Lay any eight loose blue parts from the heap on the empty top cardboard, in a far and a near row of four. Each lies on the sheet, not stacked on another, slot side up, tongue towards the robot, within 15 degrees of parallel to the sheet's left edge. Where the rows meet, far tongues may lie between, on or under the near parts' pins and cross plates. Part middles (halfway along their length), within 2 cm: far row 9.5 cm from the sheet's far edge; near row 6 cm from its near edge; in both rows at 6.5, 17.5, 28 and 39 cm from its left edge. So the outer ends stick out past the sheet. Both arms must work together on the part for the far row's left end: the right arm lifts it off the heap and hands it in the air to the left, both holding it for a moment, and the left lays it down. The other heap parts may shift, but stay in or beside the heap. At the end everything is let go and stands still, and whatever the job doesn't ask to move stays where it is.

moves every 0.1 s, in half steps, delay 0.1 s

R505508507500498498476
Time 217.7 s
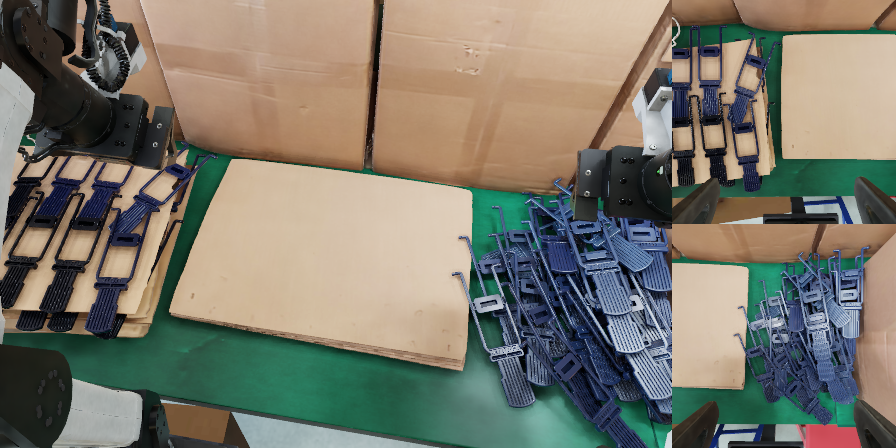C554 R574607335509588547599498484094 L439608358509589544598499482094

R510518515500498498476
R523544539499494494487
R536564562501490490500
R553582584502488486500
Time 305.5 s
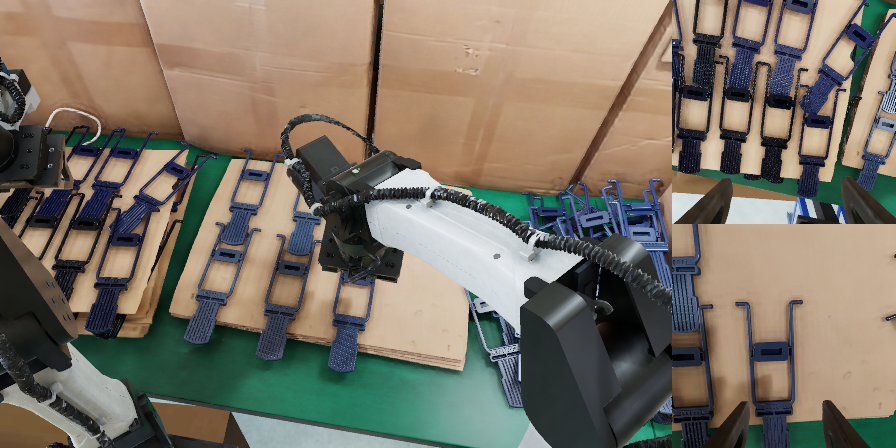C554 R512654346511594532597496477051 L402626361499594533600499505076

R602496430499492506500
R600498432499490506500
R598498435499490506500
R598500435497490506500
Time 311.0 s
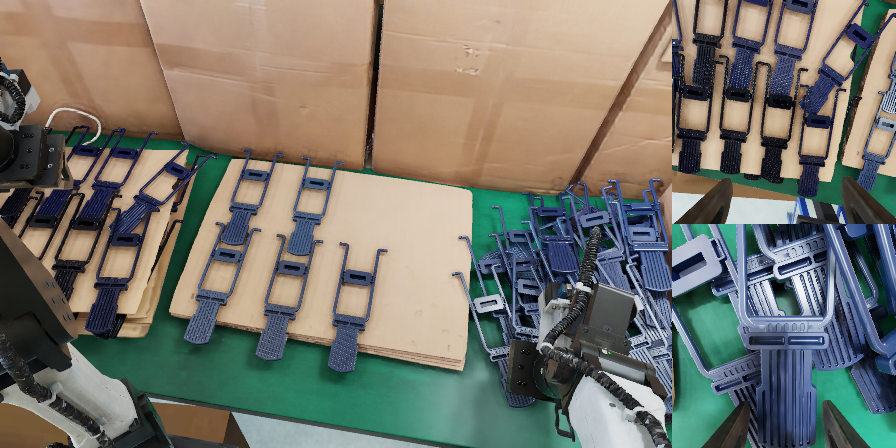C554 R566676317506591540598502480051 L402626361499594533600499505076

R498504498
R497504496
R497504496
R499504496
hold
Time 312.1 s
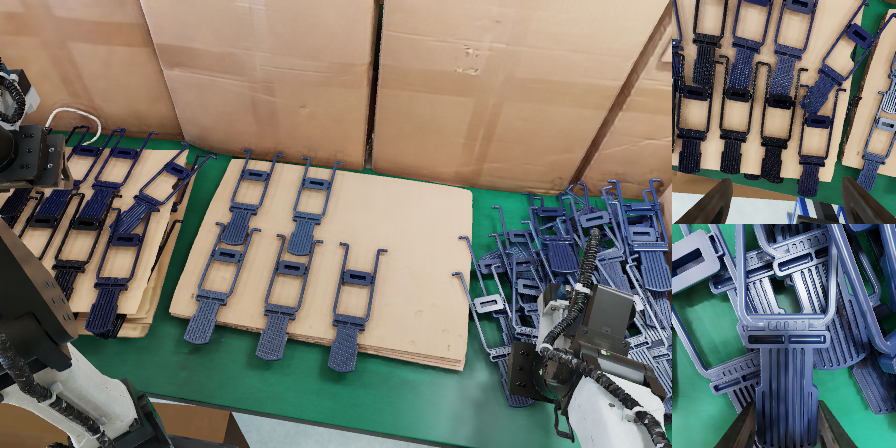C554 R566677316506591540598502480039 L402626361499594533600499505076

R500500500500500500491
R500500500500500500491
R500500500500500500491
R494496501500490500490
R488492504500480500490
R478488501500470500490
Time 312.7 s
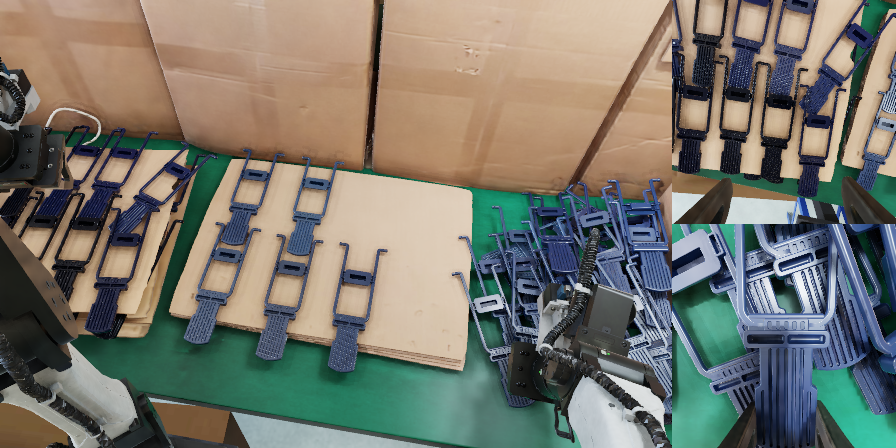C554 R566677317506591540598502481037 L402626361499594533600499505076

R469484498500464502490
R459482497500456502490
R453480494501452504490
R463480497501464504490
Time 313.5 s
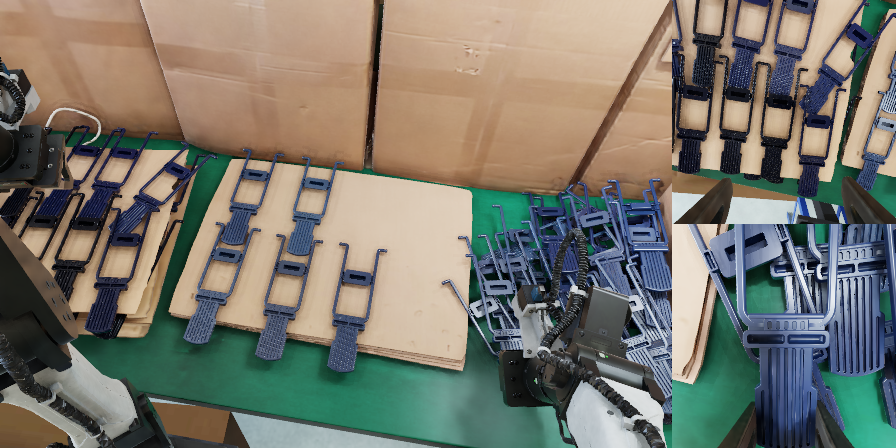C554 R561676315497591540600501504037 L402626361499594533600499505076

R492440503502494502490
R493424505
R490420499
R489434495497496504490
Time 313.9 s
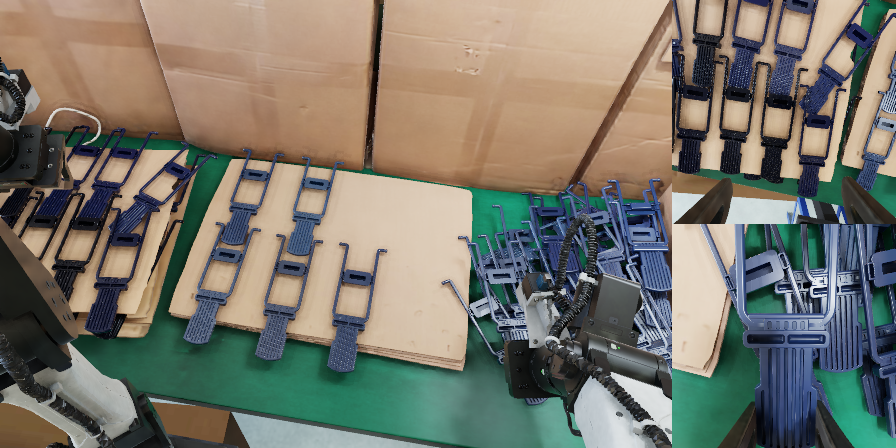C554 R561668317498591542600500505037 L402626361499594533600499505076

R489450489495496505490
R486470488495496505490
R489480489495496505490
R489484493497496504490
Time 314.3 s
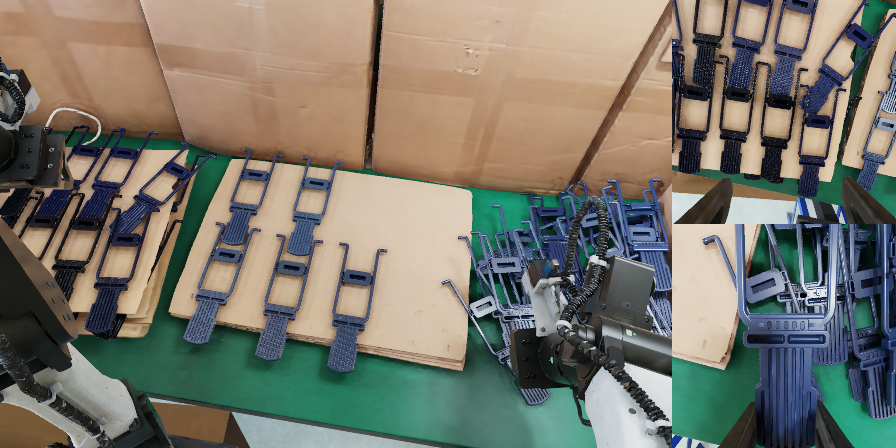C554 R561662317497591541600501505037 L402626361499594533600499505076

R492482497
R492480499
R492480501
R494484501
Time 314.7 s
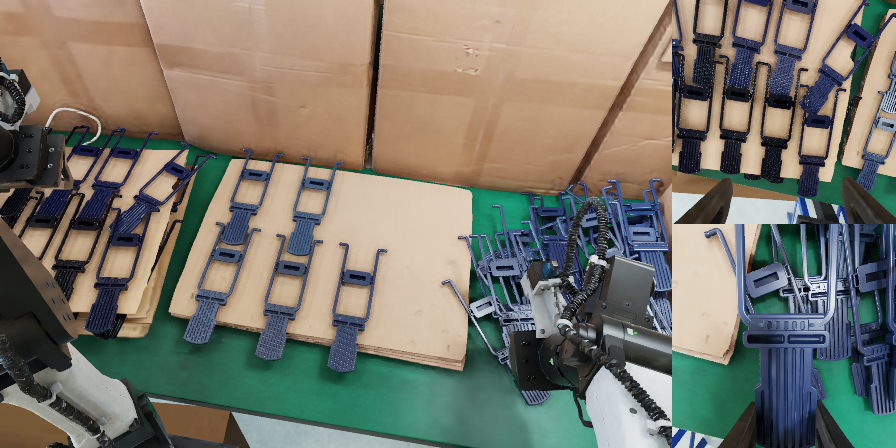C554 R561662316496592540600502506037 L402626361499594533600499505076

R494492499
R496498499
hold
hold
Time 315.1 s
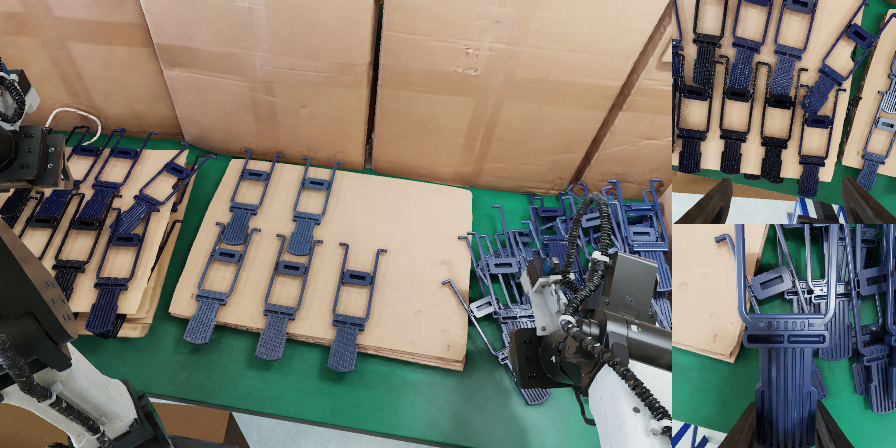C554 R560660316495592540600503507037 L402626361499594533600499505076

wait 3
R495500511
R489500522500504500490
R475500552498510498490
R470500579498520498490
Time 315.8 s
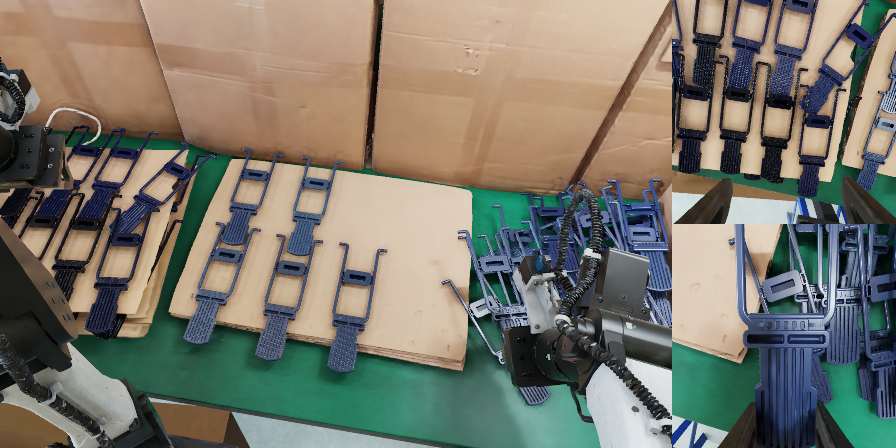C554 R557660317492592539599504511037 L402626361499594533600499505076

R464500612499530496490
R465498632503540494490
R462496644505546493490
R461494650507548493490
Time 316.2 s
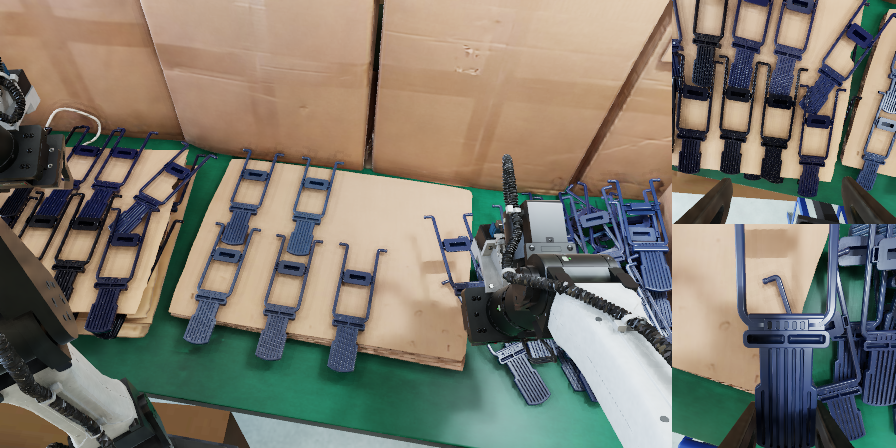C554 R546662330492595531599506508037 L402626361499594533600499505076

R465500646505548493490
R464508638505546493490
R480530608505540493490
R492552580505534493490
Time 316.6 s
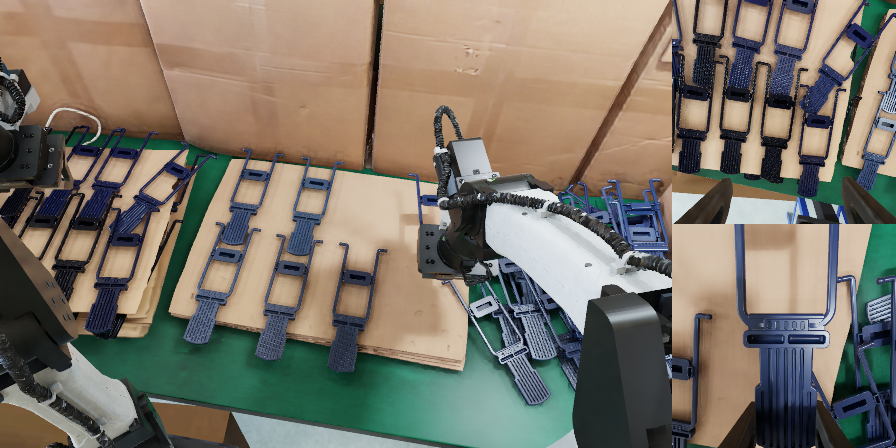C554 R536662352497595530600505494037 L402626361499594533600499505076

R510560547505526493490
R517556534505520493490
R516540528509514493490
R518536518507512493490
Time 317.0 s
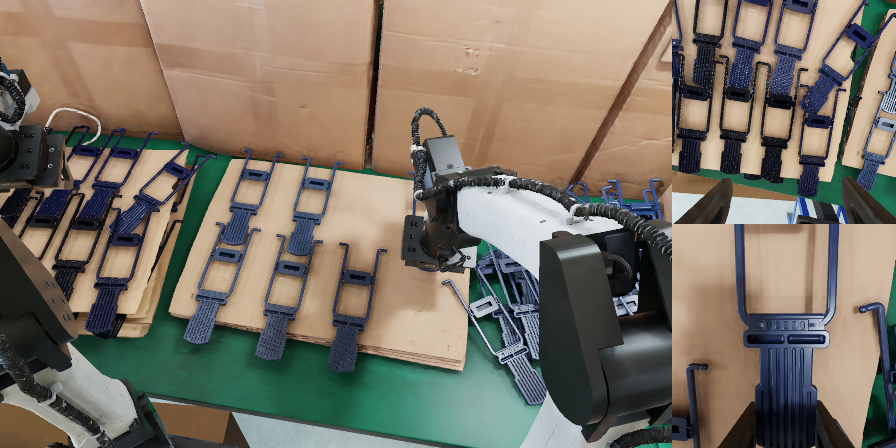C554 R534670359499596529599505486037 L402626361499594533600499505076

R519532508505510491490
R520530501501510492490
R522528497501510492490
R522528497499510492490
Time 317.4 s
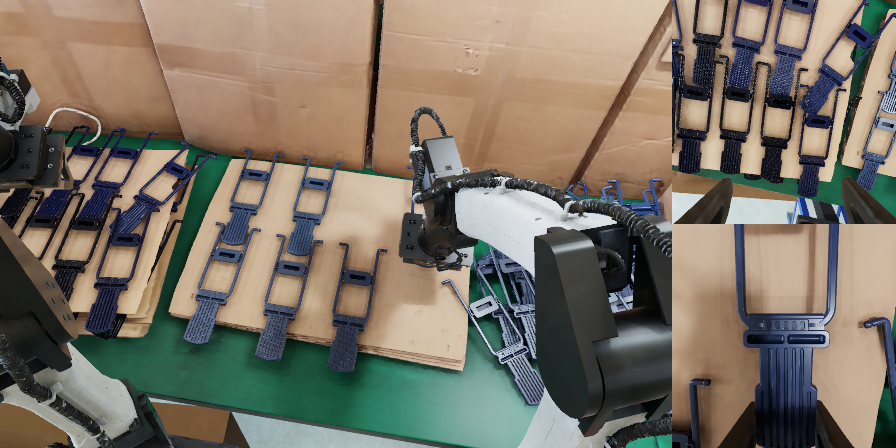C554 R534671361499595532599506485037 L402626361499594533600499505076

R522528495499510490490
R522526495499510490490
R520524495499508492490
R514514498499506494490
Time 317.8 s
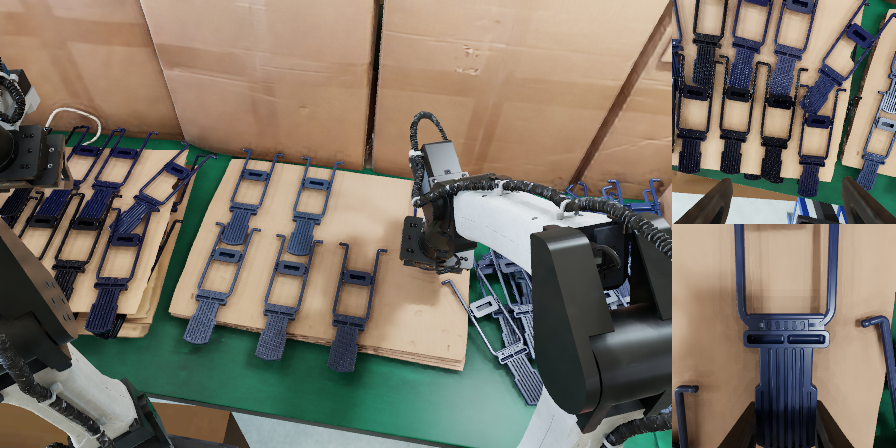C554 R535673361502595531598504483037 L402626361499594533600499505076

R508504501
R504500501
hold
hold
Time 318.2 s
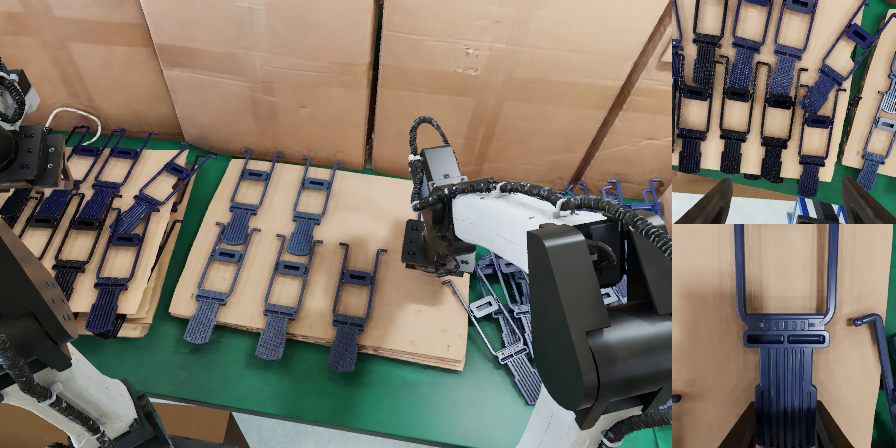C554 R536674361505595531598502481037 L402626361499594533600499505076

hold
hold
R498500498500498502522
R498500498500498502522
R498500498500498500515
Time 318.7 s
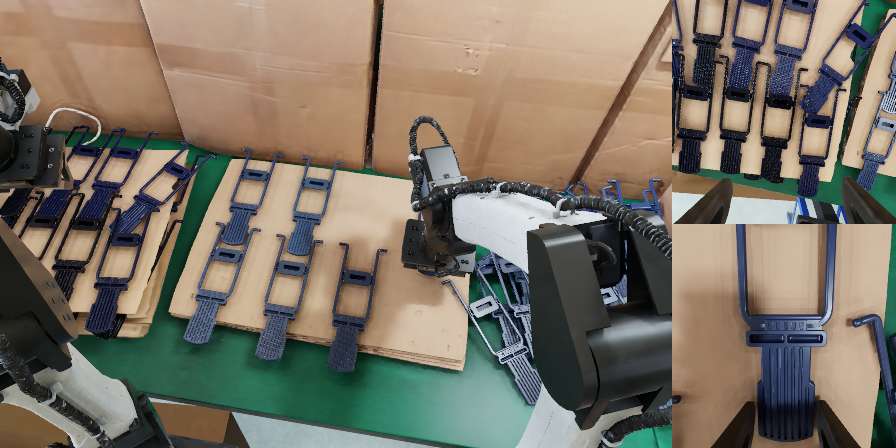C554 R536674361505595532598501481050 L402626361499594533600499505076

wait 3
R500488498
R499478496
R499452490
R498424484
R505404473502492502461
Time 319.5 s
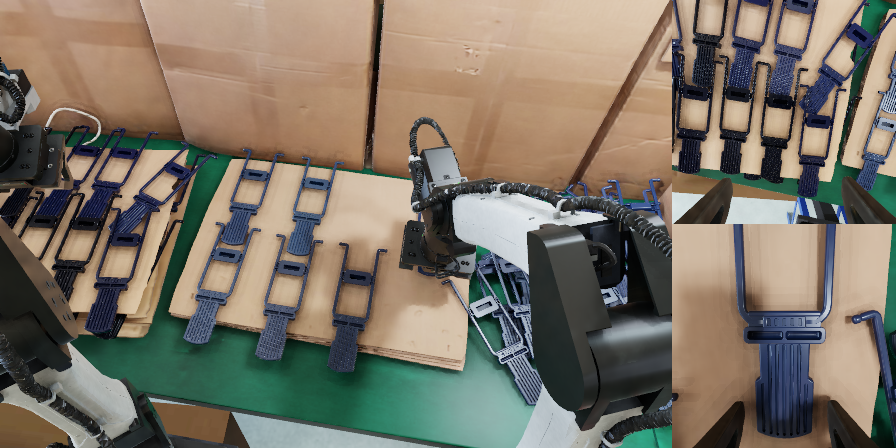C554 R536674360505595530598501481058 L402626361499594533600499505076

R510394466508484501461
R520408449508470501479
R528428434506458501500
R536458421504452499500
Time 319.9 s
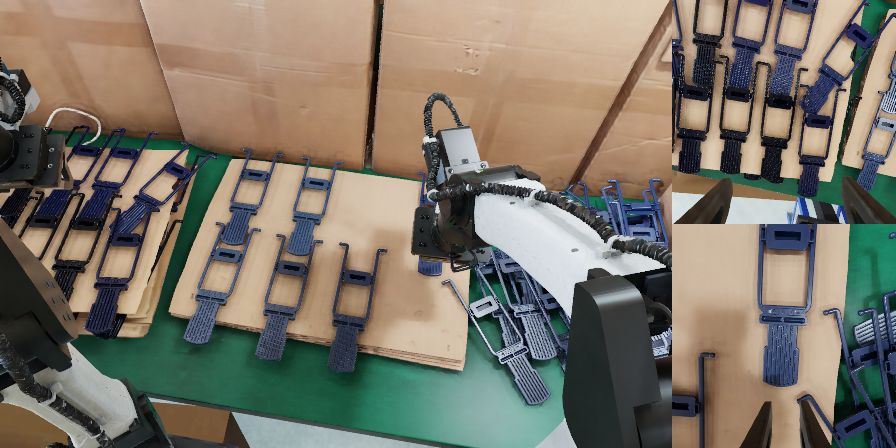C554 R538659356503593538599502488019 L402626361499594533600499505076

R535480413502446500500
R530494409504442501500
R528500410506440501500
R525506412508442503500
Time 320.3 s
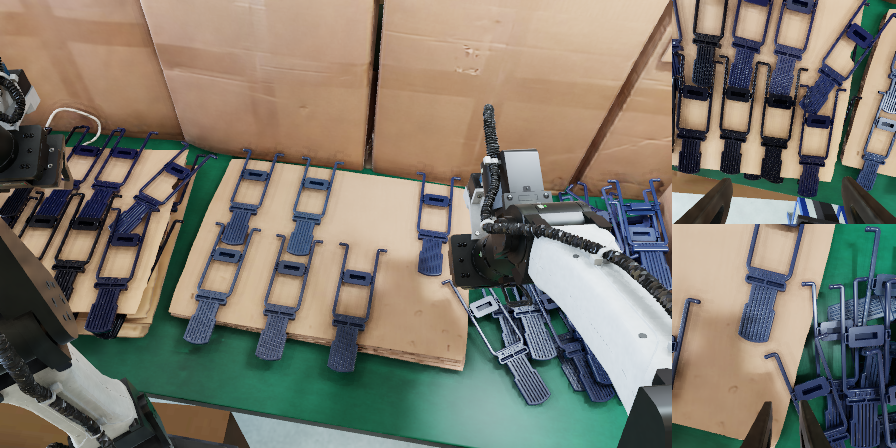C554 R547656344496591541600501508019 L402626361499594533600499505076

R519510417508444503500
R511512432506450503500
R501510445507456505500
R491504463505462505500
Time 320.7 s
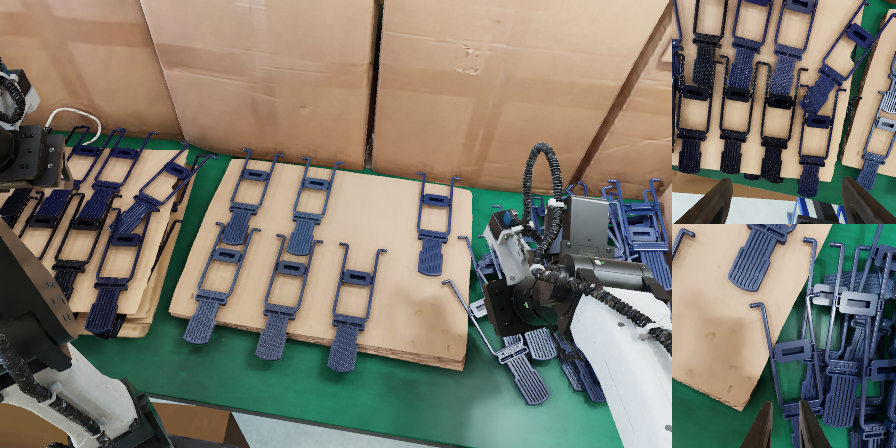C554 R554658332489590543596499527019 L402626361499594533600499505076

R486500472505470505500
R481496480503478506500
R482494484501484508500
R482494488501490508500
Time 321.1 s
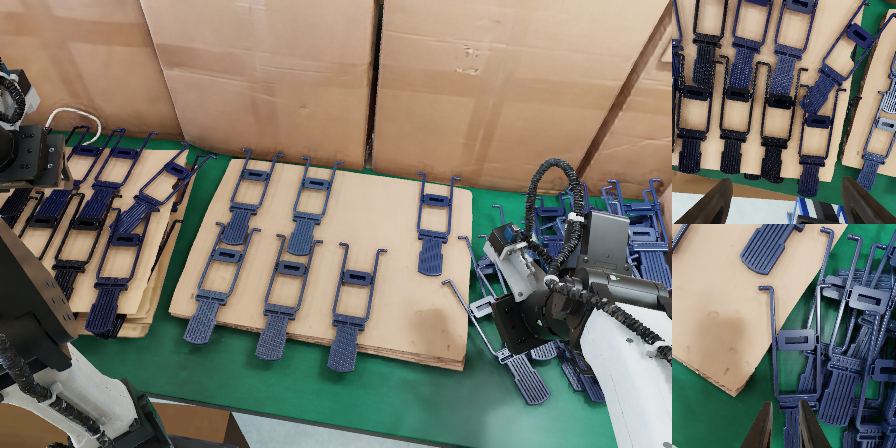C554 R555659329485589543593498537019 L402626361499594533600499505076

R484494488501492508500
R485494490499494508500
R487494490499494508500
R489494491499496506500
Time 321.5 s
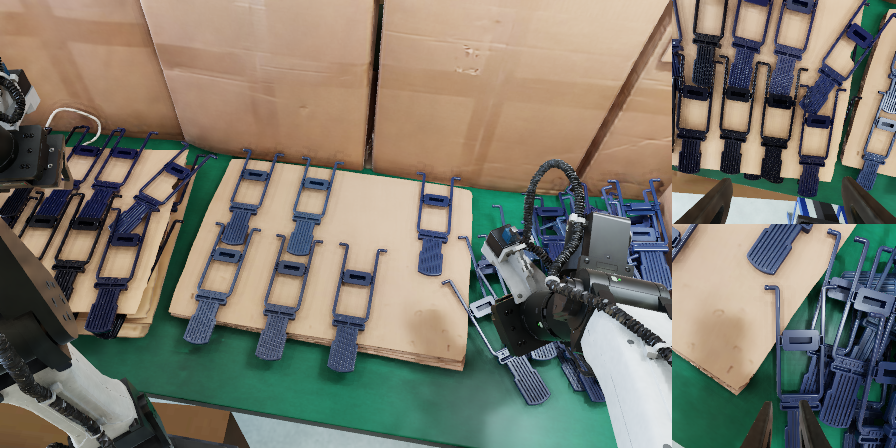C554 R554659329483589543592499540019 L402626361499594533600499505076

R493494495
R496494499
R498496500
hold
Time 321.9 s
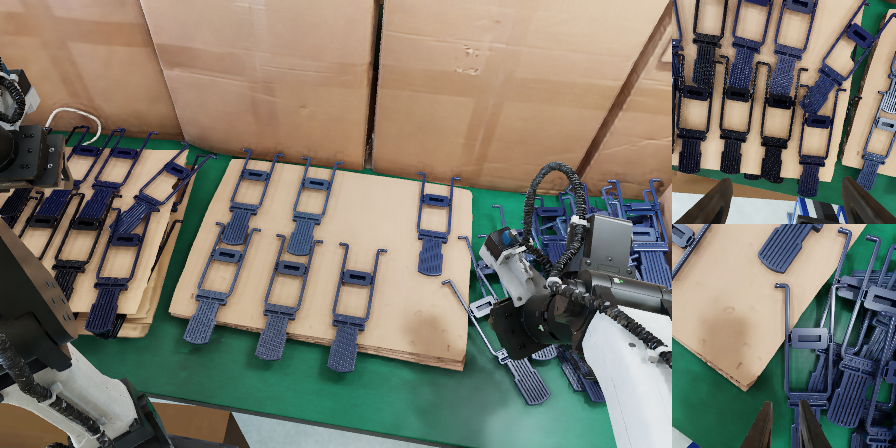C554 R553659327480589542591501541019 L402626361499594533600499505076

R501496504
R503496504
R503496504
R503496504
R503496504
R501496504
R501498504
R503498504
R501510504
R501522504504502497500
R499554506505502495500
R497584506505504493500
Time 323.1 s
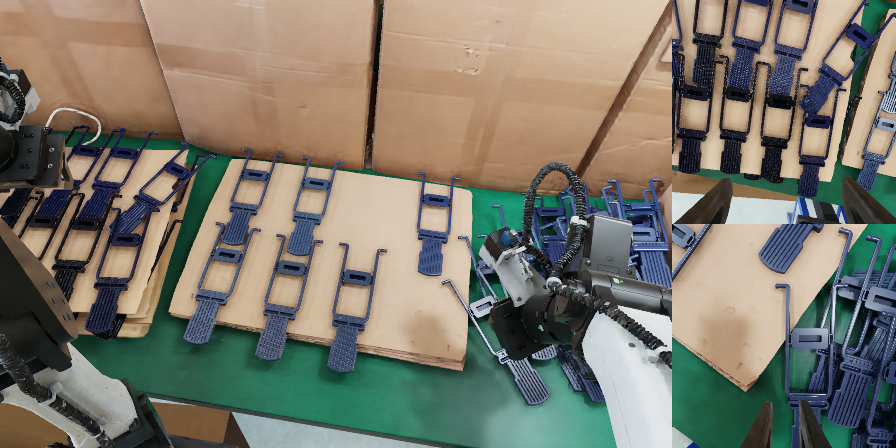C554 R553660328480588542591501541019 L402626361499594533600499505076

R497584506503504494500
R502566516505504493500
R509536521507506493500
R508522517505506495500
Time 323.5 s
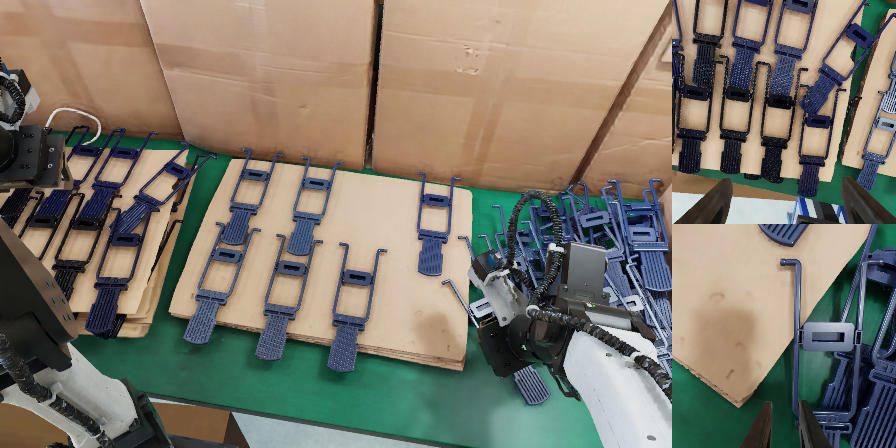C554 R551670327480589542591500542019 L402626361499594533600499505076

R505516509503504496500
R504518503
R504520499
R504522497
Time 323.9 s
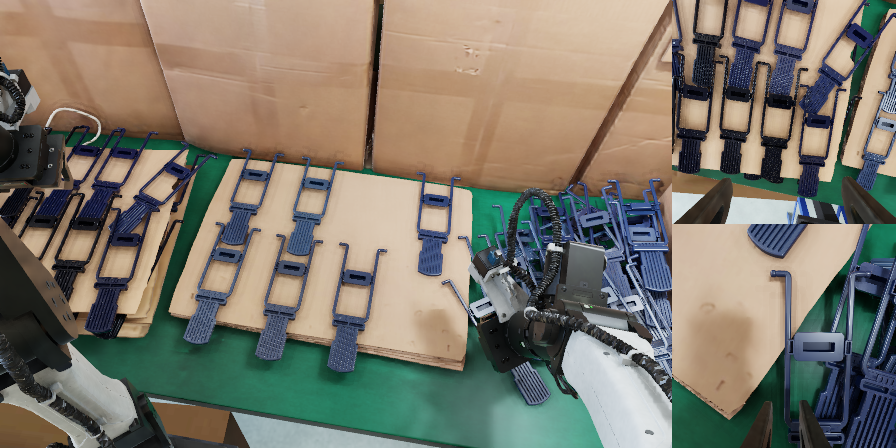C554 R552670329482588545591498541019 L402626361499594533600499505076

R501518496
R502510498
hold
hold
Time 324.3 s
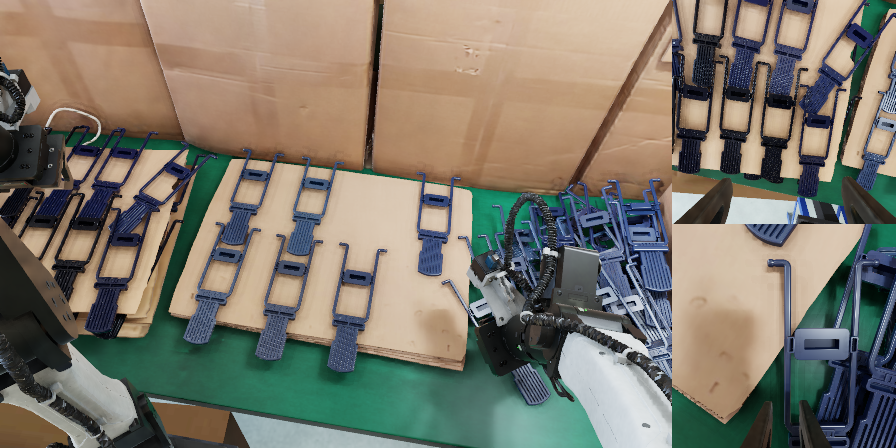C554 R552673329483588544592498540019 L402626361499594533600499505076

hold
R499502496
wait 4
R501508504502500500500
R502518512504500499500
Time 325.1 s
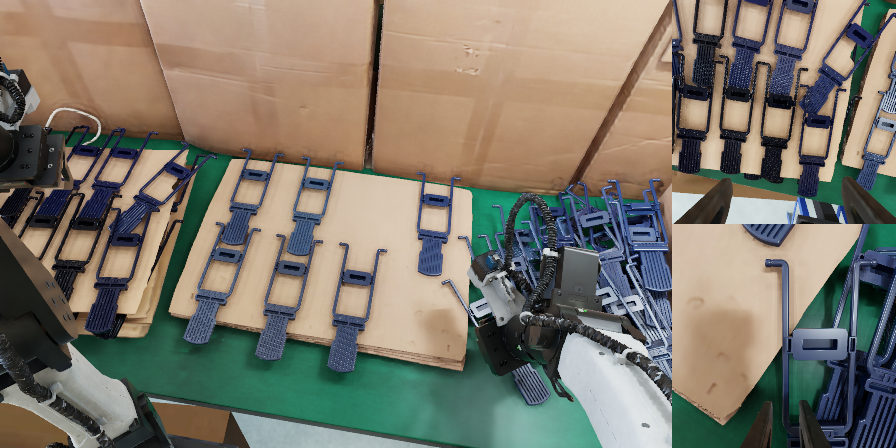C554 R552673329484588544592497540019 L402626361499594533600499505076

R500524512
R500524512
R499516510504500499500
R499510508
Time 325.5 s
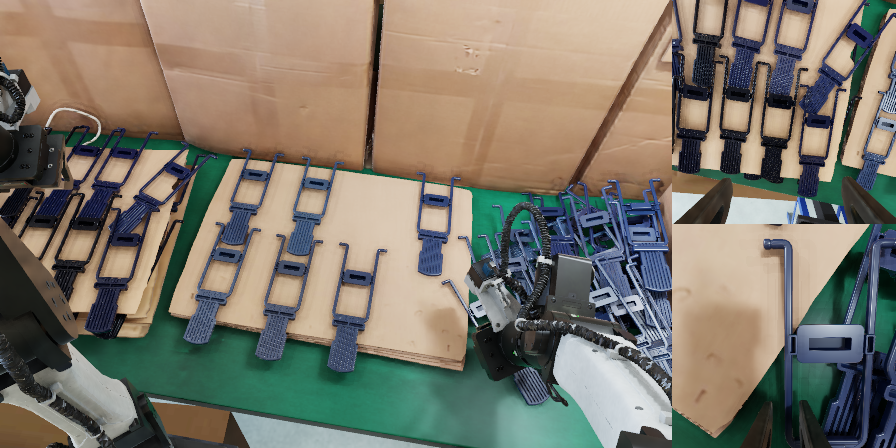C554 R552677328483589543592498540019 L402626361499594533600499505076

R499504508
R499500506
R501498506
R501498506
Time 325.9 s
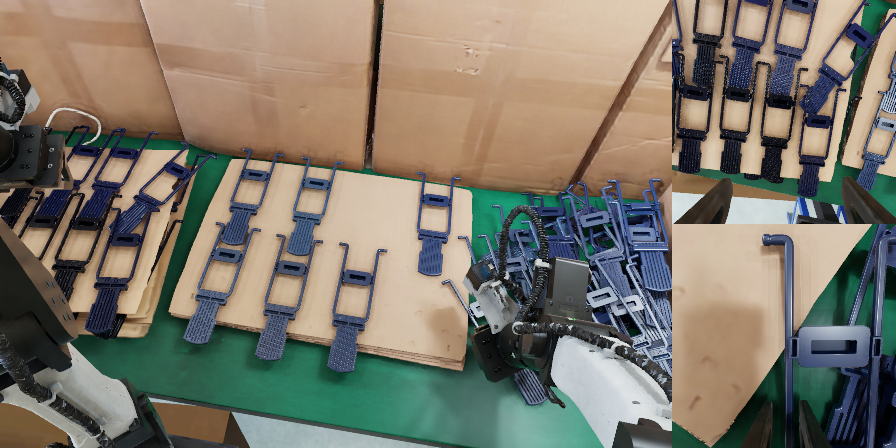C554 R552679329483588544592498540019 L402626361499594533600499505076

R501498504
R501498504
hold
hold
hold
